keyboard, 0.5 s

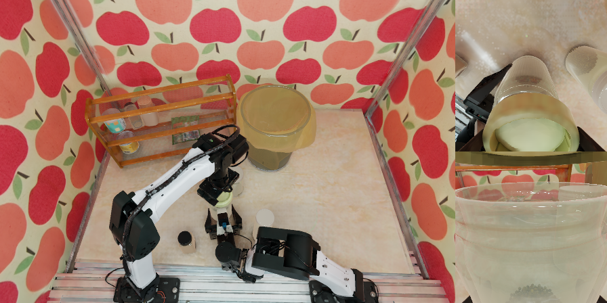R -41 863 344, -18 3 98, 98 0 18, 78. L -40 750 357, 0 100 0, 63 -1 78, 78. Camera 919, -2 82 57, 100 2 0

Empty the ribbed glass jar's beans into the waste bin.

R> x17 L> r3 w1 x17
